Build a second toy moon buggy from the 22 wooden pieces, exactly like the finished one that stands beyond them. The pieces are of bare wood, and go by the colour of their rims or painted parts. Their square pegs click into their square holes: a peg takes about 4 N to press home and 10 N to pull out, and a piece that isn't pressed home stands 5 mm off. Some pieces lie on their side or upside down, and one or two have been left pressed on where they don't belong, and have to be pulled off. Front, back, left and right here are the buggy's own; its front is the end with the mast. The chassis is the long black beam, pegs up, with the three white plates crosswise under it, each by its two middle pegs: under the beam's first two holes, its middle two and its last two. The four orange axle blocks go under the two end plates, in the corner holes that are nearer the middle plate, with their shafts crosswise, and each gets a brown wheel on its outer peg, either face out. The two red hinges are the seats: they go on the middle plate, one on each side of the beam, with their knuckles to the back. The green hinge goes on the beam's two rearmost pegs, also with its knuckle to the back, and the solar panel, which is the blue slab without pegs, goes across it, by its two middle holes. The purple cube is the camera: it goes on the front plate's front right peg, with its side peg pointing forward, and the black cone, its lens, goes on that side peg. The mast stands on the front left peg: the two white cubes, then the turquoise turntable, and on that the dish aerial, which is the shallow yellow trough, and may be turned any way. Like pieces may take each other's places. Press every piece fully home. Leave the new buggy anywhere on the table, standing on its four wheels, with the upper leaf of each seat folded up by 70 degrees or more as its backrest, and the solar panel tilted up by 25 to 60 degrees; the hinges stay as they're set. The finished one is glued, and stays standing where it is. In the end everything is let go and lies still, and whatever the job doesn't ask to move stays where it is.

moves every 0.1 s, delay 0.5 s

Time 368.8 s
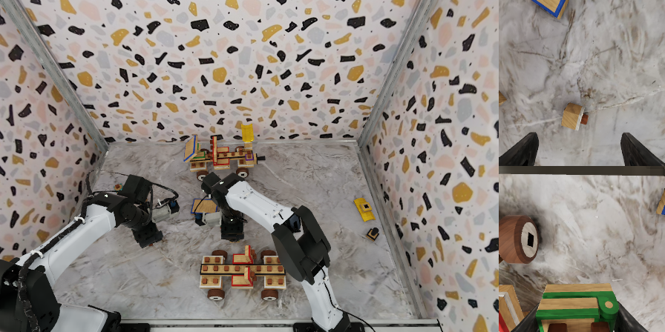C550 R478700356498600502499498600063 L415699354507597524548517414077

R537487466497557502490
R535492468498558502490
R534494470500558503490
R533498472501559504490
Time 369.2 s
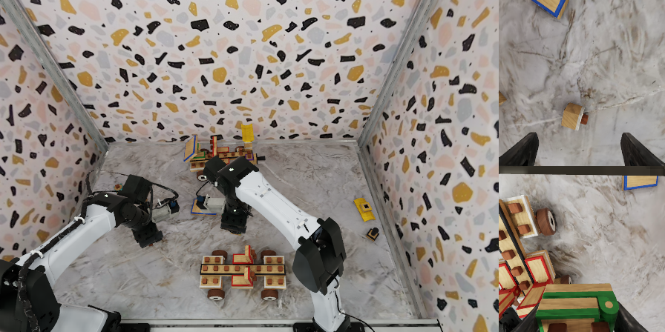C550 R486680347496600505532497595063 L415699354507597524548517414077

R533504473502559504490
R529516477502555504490
R523526482503551504490
R512535493503536504490
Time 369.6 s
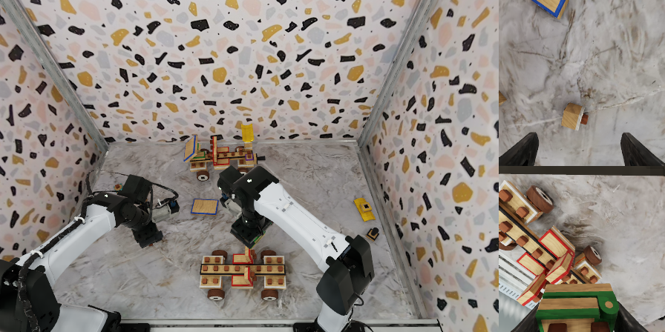C550 R498678334499600501576500565063 L415699354507597524548517414077

R502540502504523504490
R495532509505512505490
R493524512506507506490
R492509512507504506490
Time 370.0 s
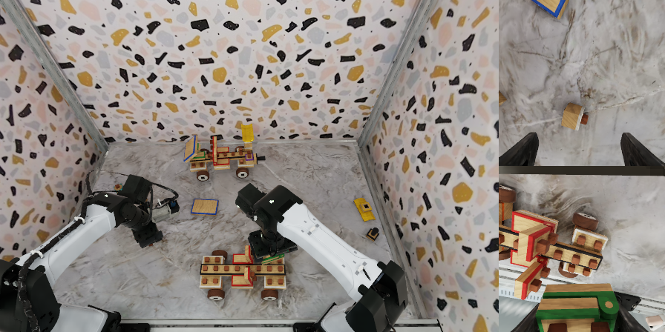C550 R509684322501600500598499519063 L415699354507597524548517414077

R493502511506503505490
R495497509505502505490
R497496506504501504490
R498496505503501503490
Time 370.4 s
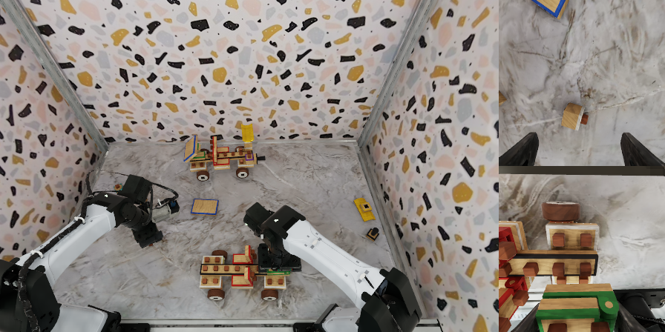C550 R511697320502600499600498501063 L415699354507597524548517414077

R499496504503501503490
R499497503503501502490
R499498502
hold
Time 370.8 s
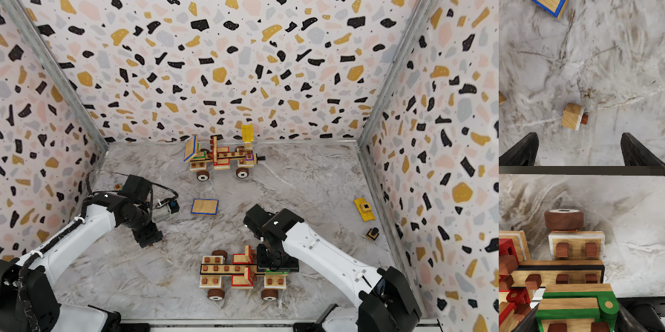C550 R510698322500600501600500500063 L415699354507597524548517414077

hold
hold
R500503502499500499490
R500505503498499498490
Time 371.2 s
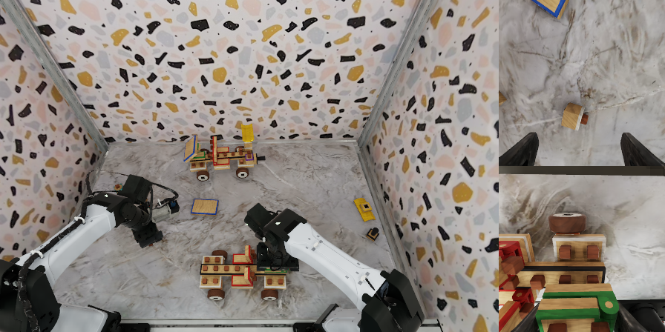C550 R509697323497600503600503499063 L415699354507597524548517414077

R501505503
R500504502
R500502501
R500502501
R500502501
R500502501
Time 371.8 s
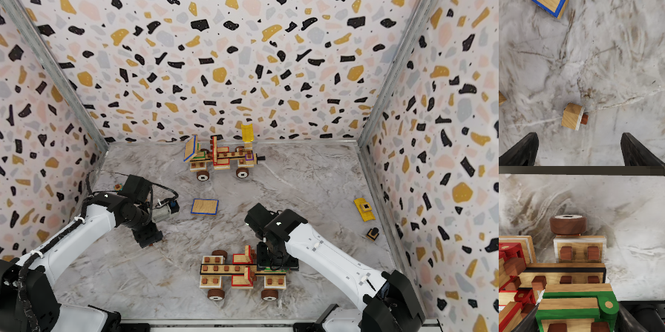C550 R509698323498600503600502498063 L415699354507597524548517414077

hold
hold
hold
hold
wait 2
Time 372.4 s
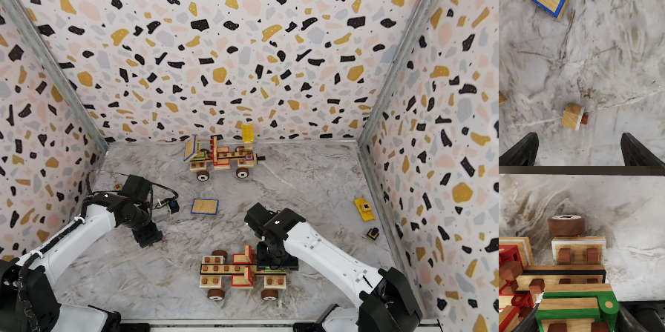C550 R510698323499600502600501499063 L415699354507597524548517414077

R499498501
R499497501501501501490
R500497501
R499497501
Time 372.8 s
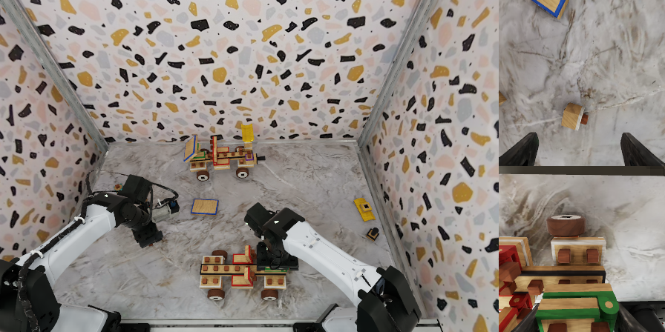C550 R510699323499600502600501499063 L415699354507597524548517414077

R499497500
R499497500
R499497500
R499497500
R499497500
R499497500
R499497500
R499498501
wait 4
R501506499497500497490
R501512499494500495490
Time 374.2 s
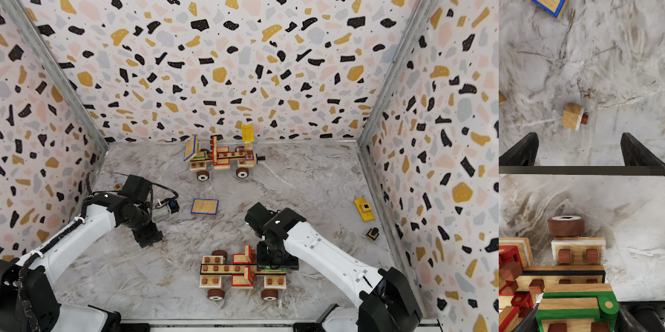C550 R510698323498600502600502499063 L415699354507597524548517414077

R501512499495500495490
R501511499496500496490
R501507499498500498490
R502507499498500498490
R503509497497500497490
R505513496497500497490
R506517494496500496490
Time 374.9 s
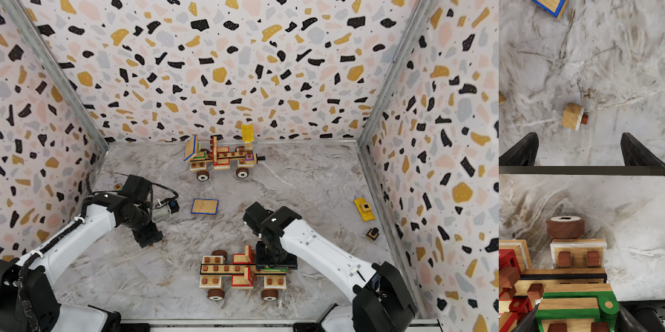C550 R509699324500600500600500499063 L415699354507597524548517414077

R508521492495500495490
R509524491495500495490
R509521492495500495490
R509519491495500495490
R509517491495500495490
R506511494497500497490
R504505498499500498490
R503501499500500499490
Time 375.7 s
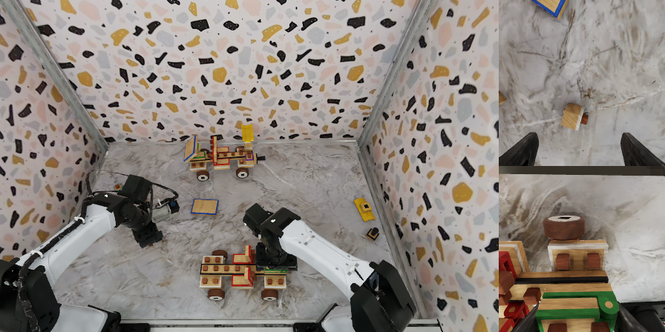C550 R510702323501600499600499499063 L415699354507597524548517414077

R501496500501500500490
R501496501
R501496501
R501497501
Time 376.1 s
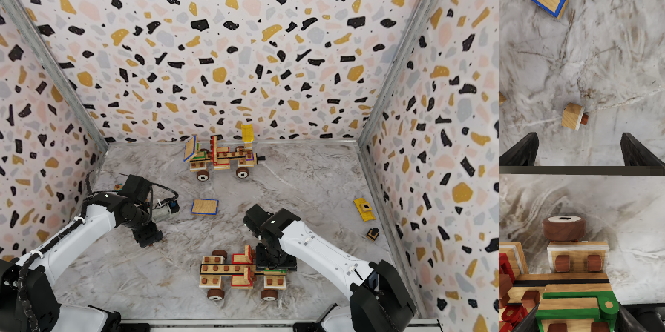C550 R509702323500600500600500499063 L415699354507597524548517414077

R501497500
R501497500
R501497500
R501497500
R500497500
R499498500
R499498501
R498499501
R498499501
R498499501
R498499501
R498501501
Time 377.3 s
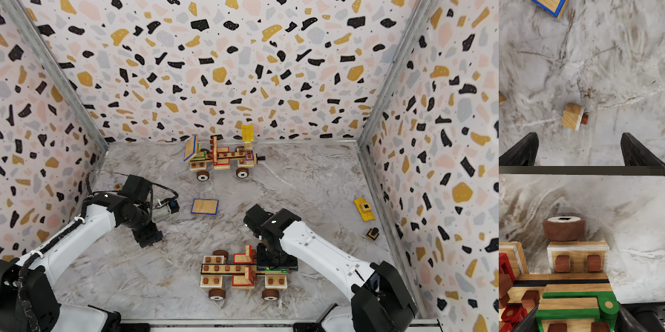C550 R510702323501600500600499499063 L415699354507597524548517414077

R498502501
R499502501501500501515
R499502500500500500515
R499502500500500500514
R500504499
R502507498
R502507497
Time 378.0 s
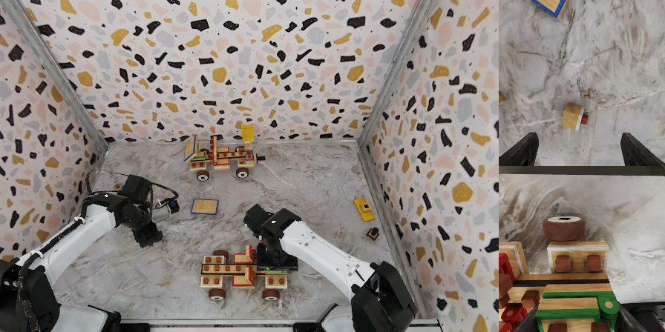C550 R510701323502600500600498499063 L415699354507597524548517414077

R502497497
R502486497
R511468488
R519455479
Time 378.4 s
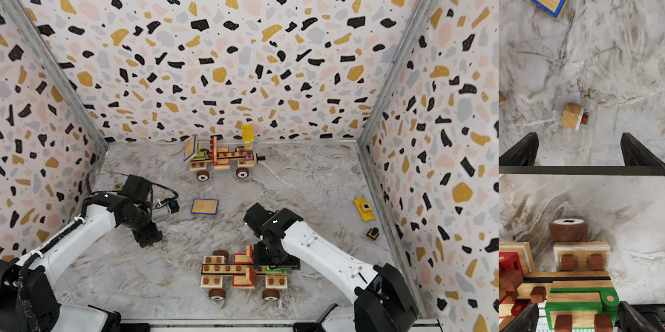C550 R509700324499600502600501499077 L415699354507597524548517414077

R506458488499486503500
R489464503499471508500
R467479526500458511500
R453491541502451512500
R445501551506448514514
R440503558510446517514
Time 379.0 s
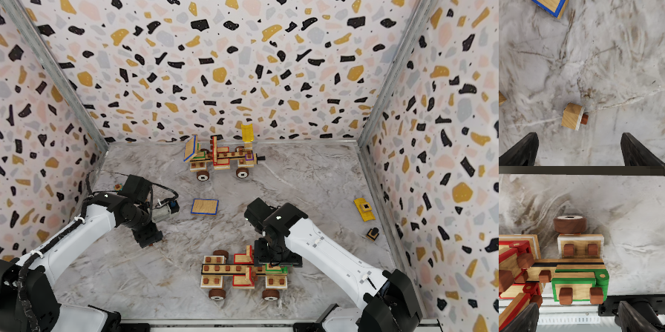C550 R511689322498600504600502500077 L415699354507597524548517414077

R440504564514446518507
R439505567518446519500
R441510567520448518500
R444513566521450518500
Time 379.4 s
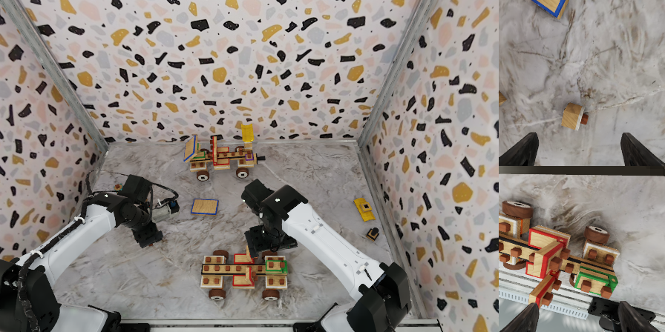C550 R500684333486599501591513539084 L415699354507597524548517414077

R447517565522454517500
R450520563522457516500
R453526558519466513500
R454531554515473511500
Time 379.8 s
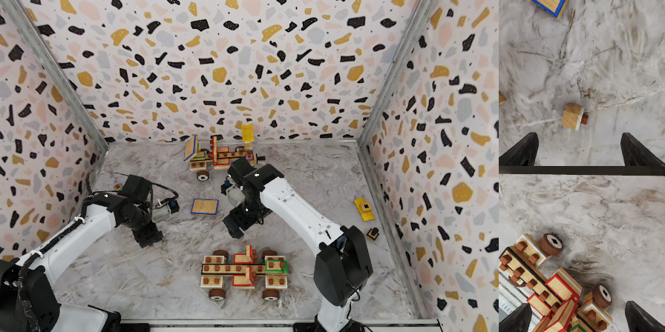C550 R483687354470595502560517578090 L415699354507597524548517414077

R460533543510482508500
R466532533506489506500
R476525520503493504500
R480517513503495504500
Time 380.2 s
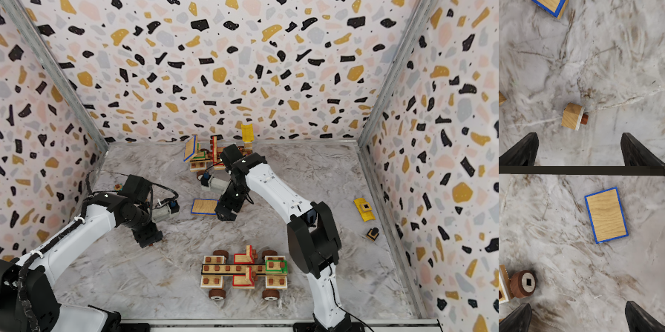C550 R469696374457590504523507597090 L415699354507597524548517414077

R486509507502497504500
R489504503501497504500
R491502501501497504500
R491502500500497503500
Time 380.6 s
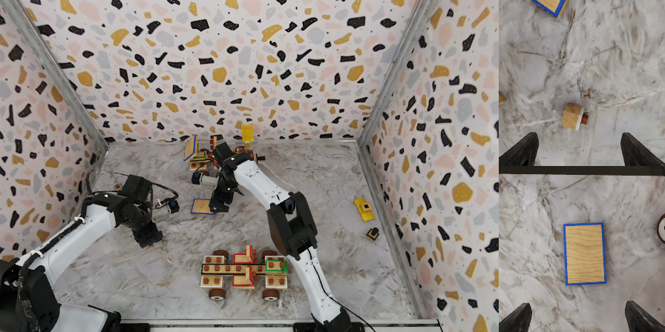C550 R459707386453588504511500599090 L415699354507597524548517414077

R492502500500497503500
R492502499500497503500
R494503499500498502500
R495503499
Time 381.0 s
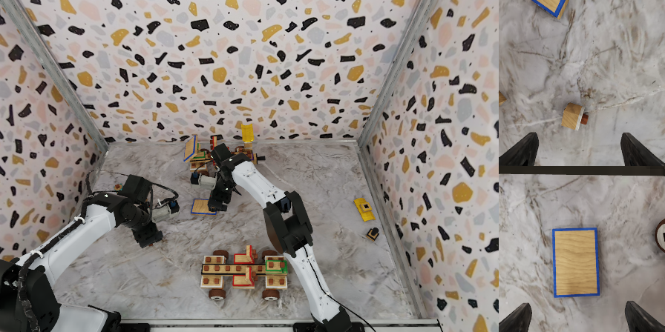C550 R458709388452588506510499599090 L415699354507597524548517414077

R497503499
R499502499
hold
hold
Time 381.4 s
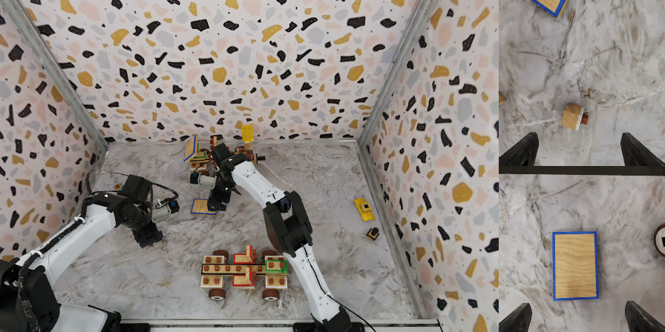C550 R457709388451587505509499600090 L415699354507597524548517414077

hold
R502501500
R502501500
R501501500
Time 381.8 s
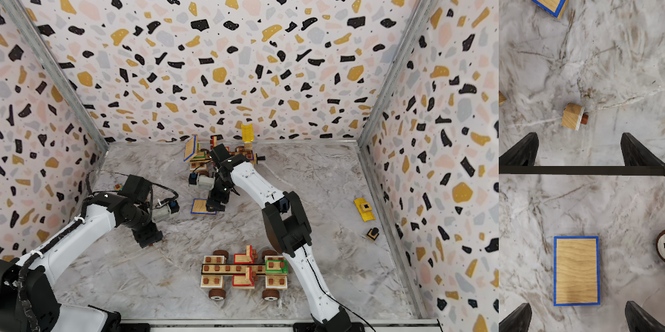C550 R456709388450586505508499600090 L415699354507597524548517414077

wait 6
R496507499
R491513498499499500500
R486521498
R482526499
R481522500
R483517502
R487511504502502502500
R490507505502502501500
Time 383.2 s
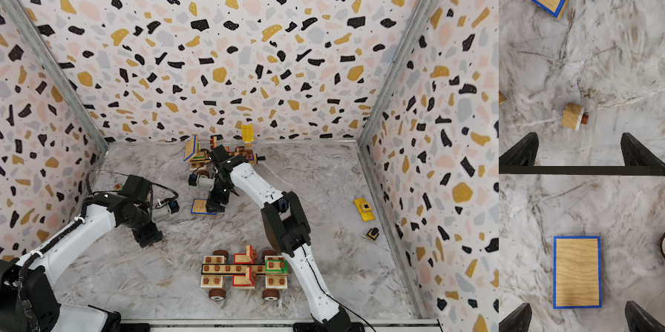C550 R455713387451587503507500600090 L415699354507597524548517414077

R494504504
R496502504
R497498504502501501489
R497496505503501501489
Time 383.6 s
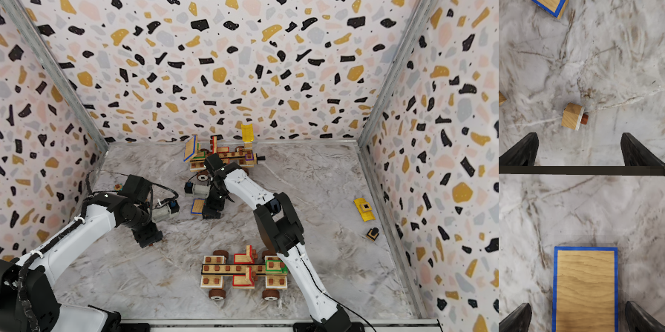C550 R450721386451587502505501600090 L415699354507597524548517414077

R497496504502501501494
R497496504
R498497503
R498497503
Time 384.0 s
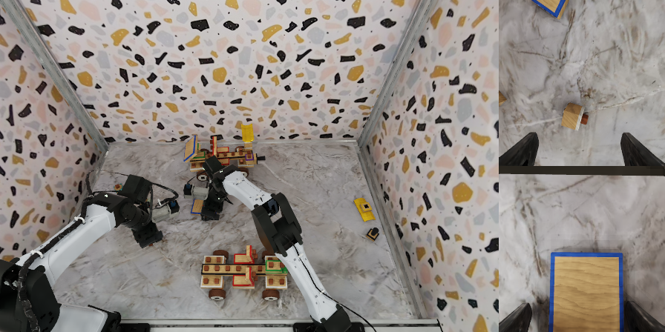C550 R449723386451587501506502600086 L415699354507597524548517414077

R498497502502501500491
R499497502502501500491
R500498502
R501498501
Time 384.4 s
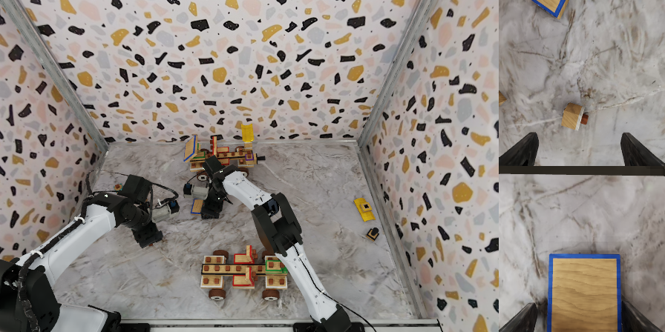C550 R449723387450587502506501600080 L415699354507597524548517414077

R502498500
R502498500
R502499499500500500460
R502498499500500500460
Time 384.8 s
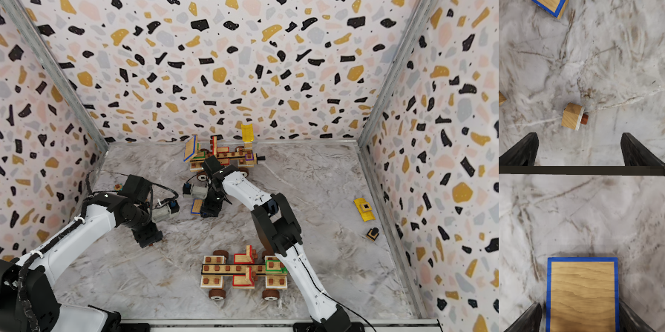C550 R448722387450586504507500600071 L415699354507597524548517414077

R501498499499500500460
R501499499499500500460
R501498499499500500460
R501499499
